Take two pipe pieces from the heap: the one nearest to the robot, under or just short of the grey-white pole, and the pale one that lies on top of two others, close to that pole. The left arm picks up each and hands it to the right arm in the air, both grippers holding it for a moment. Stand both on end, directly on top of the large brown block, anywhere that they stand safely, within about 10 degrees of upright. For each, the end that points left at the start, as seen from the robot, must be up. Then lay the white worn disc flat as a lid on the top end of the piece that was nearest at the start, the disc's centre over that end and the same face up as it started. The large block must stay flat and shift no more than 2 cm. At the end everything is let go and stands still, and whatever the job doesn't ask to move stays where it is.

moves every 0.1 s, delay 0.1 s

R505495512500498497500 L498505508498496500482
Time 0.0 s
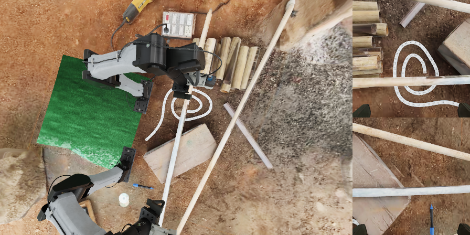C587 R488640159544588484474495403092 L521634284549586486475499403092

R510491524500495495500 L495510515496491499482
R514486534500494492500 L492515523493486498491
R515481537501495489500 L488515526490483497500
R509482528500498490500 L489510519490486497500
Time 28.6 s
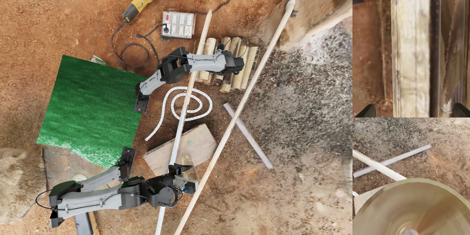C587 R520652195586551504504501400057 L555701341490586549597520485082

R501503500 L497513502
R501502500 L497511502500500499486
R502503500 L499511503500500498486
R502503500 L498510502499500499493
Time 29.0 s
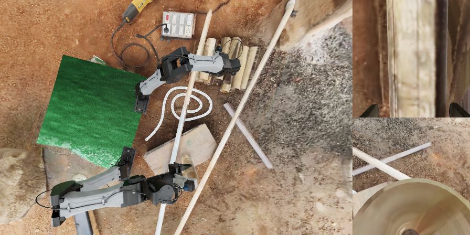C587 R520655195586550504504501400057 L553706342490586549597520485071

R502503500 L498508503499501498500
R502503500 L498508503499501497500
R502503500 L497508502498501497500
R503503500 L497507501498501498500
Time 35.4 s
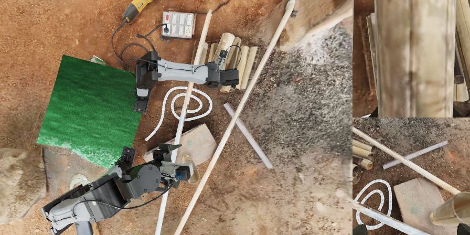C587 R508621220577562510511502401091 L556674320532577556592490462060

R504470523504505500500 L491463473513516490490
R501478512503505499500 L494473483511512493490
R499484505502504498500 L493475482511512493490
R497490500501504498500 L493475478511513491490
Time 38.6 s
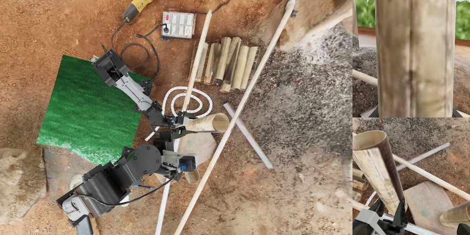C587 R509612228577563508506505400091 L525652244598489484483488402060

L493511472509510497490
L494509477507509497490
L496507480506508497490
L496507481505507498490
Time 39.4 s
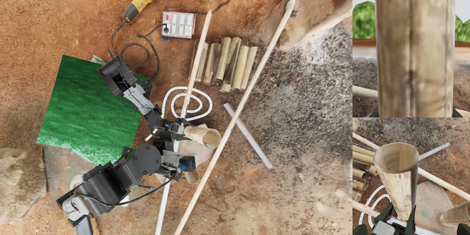C587 R509612228577563508506505400091 L521654236595483472471497404060

L498508486504505500490
L498506488503504500490
L499505490502504500490
L499504491502504500490
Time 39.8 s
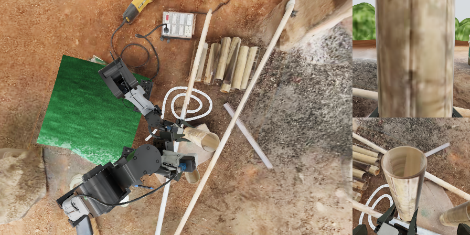C587 R509612228577563508506505400091 L521655234594483470469499405060

L499504491502504500490
L500504492502503500490
L500504492502503501490
L500504492502503501490
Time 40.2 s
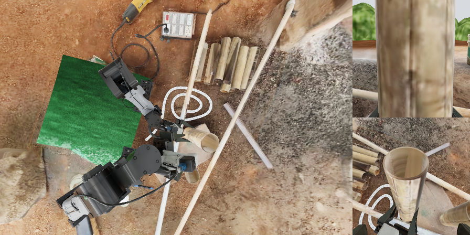C587 R509612228577563508506505400091 L521655234594483469468500405060

L500504492501503500490
L499502493
L500502493
L500505492502503501490
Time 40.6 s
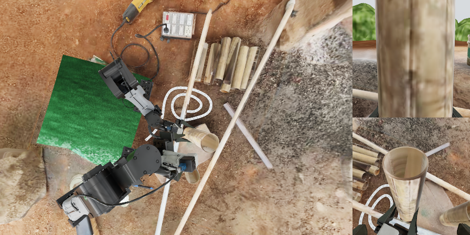C587 R509612228577563508506505400091 L520655234593483469468500405060

L500505492502503501490
L500504492502503501490
L500503492
L500503493
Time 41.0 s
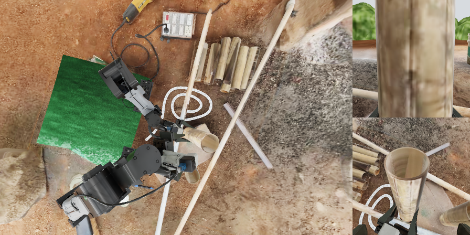C587 R509612228577563508506505400091 L521655234594484469468500405060

L500502493
L500502493
L500502493
R511507503 L500501497500501500490
R521515506501500500500 L500500500
R531525508
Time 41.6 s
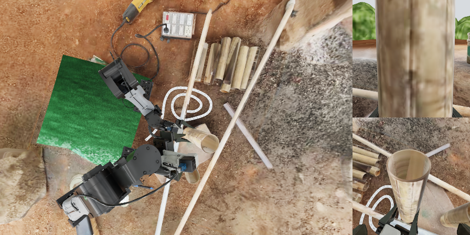C587 R510611229579561509506506400091 L521655234593484468468500405060

R535537508499499504500
R534537507499499505500
R533538508498498506500 L500499499
R532537508498498505500 L500499499
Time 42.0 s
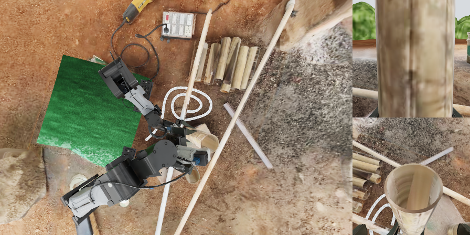C587 R520617232580560509505509401091 L520656234593484468468501405060

R530535506498498504500
R528535504498498504500
R519528502498498504460
R511522500498498504460
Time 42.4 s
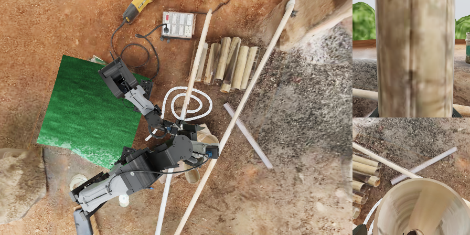C587 R528624234579560509505509400081 L520655234593484468467501406060

R506517500498497504460
R505516503499497504460 L499499498
R505516502499497504460 L500499498
R505515502499497504460 L500499498
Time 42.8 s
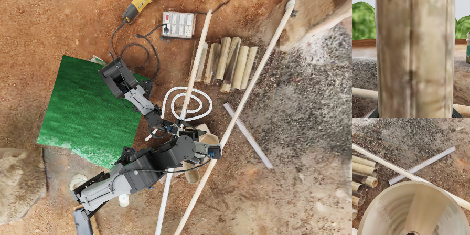C587 R529625234579560508504508400065 L520656234593484468467500405060

R505516502499497504490
R505515502499497504490 L500499498
R505516502499497504490 L500499498
R505515502499497504490 L499499498
R505516502499497504490 L500499498500500500534
R505515503499497504490 L500499499500500500534
R505515502499497504490 L501499500500499500526
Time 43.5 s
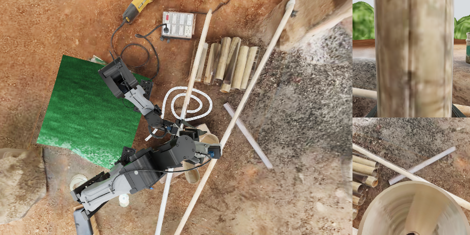C587 R529625234579561509505508400065 L520656234593484467467500406078

R505513500498498503490
R504511499498498502490
R504510498
R513512493498500502490 L488499507
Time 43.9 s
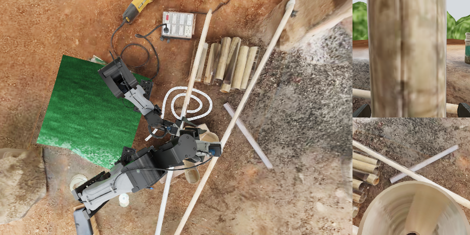C587 R529626235578562510506508401065 L520655233593484467467500406092

R522513488499500501490 L475498513
R524515485498504498490 L474495527501496503500
R521514486497506495490 L483495538503493507500
R514516487496507495490 L488490544501492508500
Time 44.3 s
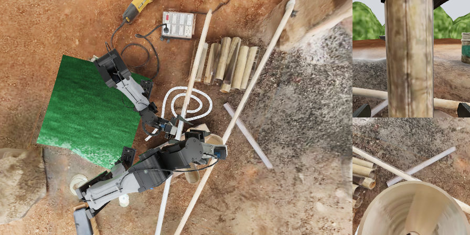C587 R535628233579560508504508400065 L513653237593486465465502406092

R510513483495510494490 L497485545499492508500
R507507481495512492490 L506484544498491509500
R505502479495514490490 L513477542496491508500
R502496481496512491490 L510474527493495505500
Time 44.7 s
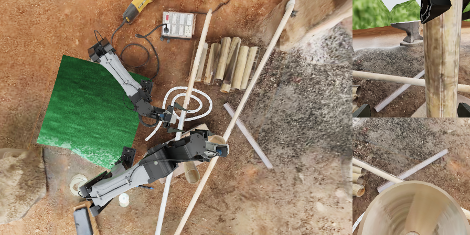C587 R539636231582557498496503400065 L512651251597499474474506404092

R500498483497511492490 L508476523494497505500
R500501485498510493490 L508480523496498506500
R499504486498509494490 L509481524497497506500
R499504487498508494490 L507480518496498504500
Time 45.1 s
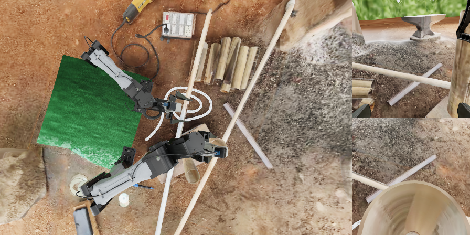C587 R541638228585551489487500401065 L515644262598506481480503402092

R498500489499507495490 L505484512496500503500
R496499490500505496490 L505488510497500503500
R496499492501504497490 L504490509497500503500
R496501493501503498490 L504490508498499503500
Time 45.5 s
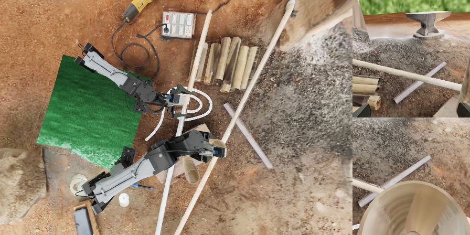C587 R542642226585549484482498402065 L517640267598510483482502402092

R496501494501503498490 L504492507498499502500
R497501495501502498490 L504493507498499502500
R497501495 L505495508498498503500
R497501495501502499490 L505494508498498503500
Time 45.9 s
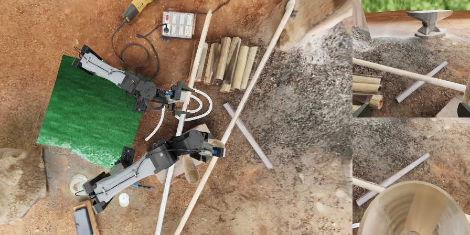C587 R542645226585550483481498402065 L517638269598512483483501401092

R496499495 L504495505498499502500
R497496495 L504497502
R497496495 L503500501
R497496495 L503499501
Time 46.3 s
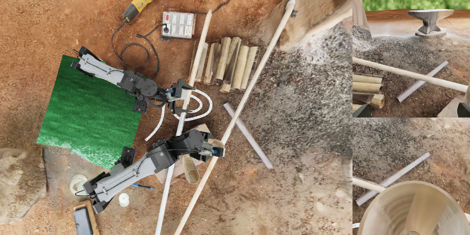C587 R542645226585550483481499402065 L518636271598512483483501401092

R497497495 L503500502
R497496495 L503499502
R497497495 L504499502
R497496495 L504499502
R497496495 L504499502499498502500
R497496495 L503499503499498502500
R497496495 L503499503
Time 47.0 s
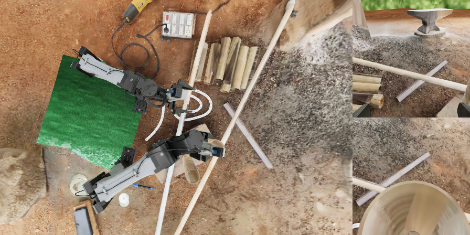C587 R542645226585550483481499402065 L518637270598513483482501402092

R497496495 L503499503
R497496495 L503499502
R498497497 L503499502
R500498498 L503499502
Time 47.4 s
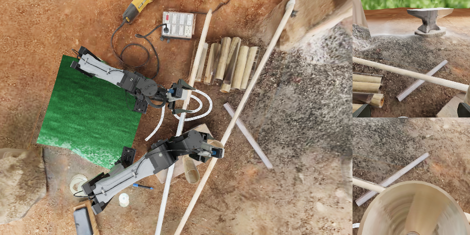C587 R541645225585550482480499402065 L518636271598514483482501402092

L503500502
L503500502
L503500502
R501505499501500498490 L503500502
R501510499502500496490 L502500502
R500512499501500496490 L502500502
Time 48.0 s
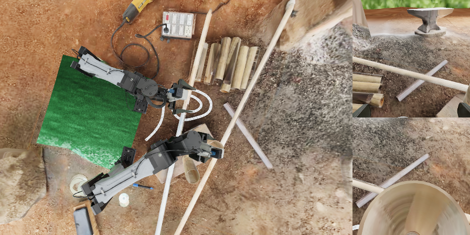C587 R541645225586548482480501402065 L518636271598514483483500402092

R499511499 L501499502
R499508498 L501499502
R500504499 L501499502
R500504499 L501500502
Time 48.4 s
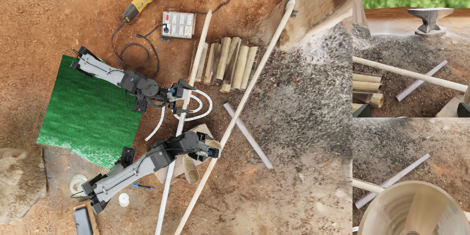C587 R541650225587547483479502402065 L518636271598514483483500401092

R501504500 L501501502
R500505500 L501501502
R500503500 L501501502
R501503500
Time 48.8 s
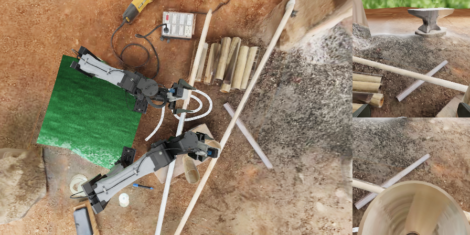C587 R541651225587546483479502402065 L519636271598514483483500401092

R501503500
R501503500
R501503500
R501503500
R501503500
R501503500
R501503500
R501503501
